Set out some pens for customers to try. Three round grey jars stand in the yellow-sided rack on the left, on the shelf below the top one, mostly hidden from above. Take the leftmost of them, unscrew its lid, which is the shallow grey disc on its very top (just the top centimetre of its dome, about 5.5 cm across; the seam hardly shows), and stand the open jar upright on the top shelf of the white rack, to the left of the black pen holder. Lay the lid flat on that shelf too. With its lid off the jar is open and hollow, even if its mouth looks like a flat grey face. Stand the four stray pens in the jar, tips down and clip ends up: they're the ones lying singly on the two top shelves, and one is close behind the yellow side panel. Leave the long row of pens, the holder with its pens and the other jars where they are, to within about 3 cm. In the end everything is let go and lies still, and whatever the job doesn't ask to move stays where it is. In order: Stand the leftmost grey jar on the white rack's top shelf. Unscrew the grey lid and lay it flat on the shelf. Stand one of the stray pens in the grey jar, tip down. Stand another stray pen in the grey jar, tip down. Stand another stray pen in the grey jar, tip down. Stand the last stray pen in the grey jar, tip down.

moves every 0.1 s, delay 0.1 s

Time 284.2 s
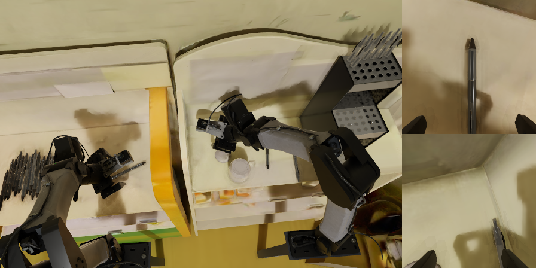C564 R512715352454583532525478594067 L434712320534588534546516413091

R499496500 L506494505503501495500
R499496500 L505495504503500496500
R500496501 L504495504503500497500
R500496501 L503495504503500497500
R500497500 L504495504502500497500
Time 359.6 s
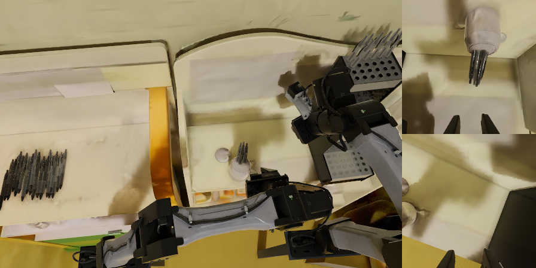C564 R570674339488591540588491546030 L538681309493567573401504487023

L498502500
hold
hold
hold
hold
hold
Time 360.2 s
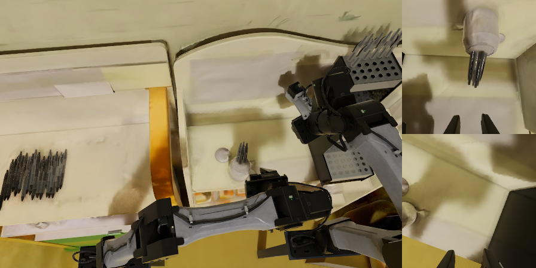C564 R570674339488591540588491546030 L538682309492568573401503487023

hold
hold
hold
hold
hold
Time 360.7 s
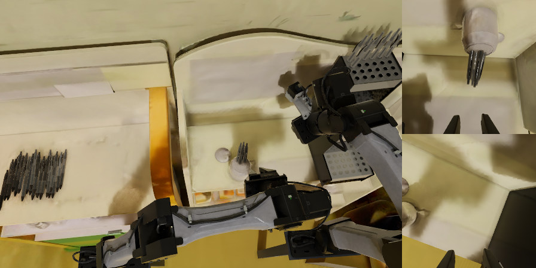C564 R570674339488591540588491546030 L537681309492568573401503487023

hold
hold
hold
hold
hold
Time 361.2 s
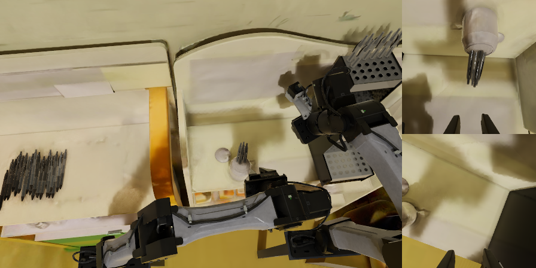C564 R570674339488591541588491546030 L537681309492568573401503487023

hold
hold
hold
hold
hold
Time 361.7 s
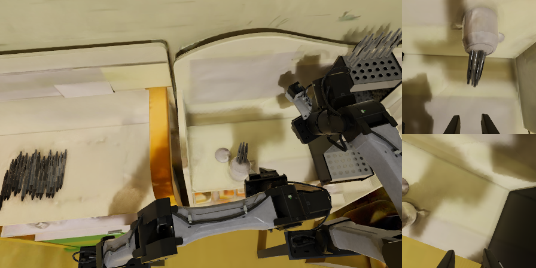C564 R570674339488591541588491546030 L537681309493568573401504487023

done
